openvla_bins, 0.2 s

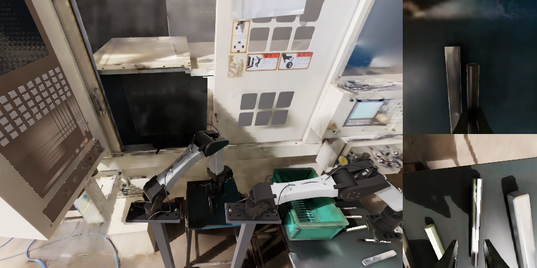R 739 435 820, 16 78 61, -4 62 -79, 32. L 77 365 1127, 0 68 74, 100 -6 6, 12. Camera 890, 0 -78 -62

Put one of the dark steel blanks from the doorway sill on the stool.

129 133 131 128 129 128 89 130 132 131 130 129 129 0
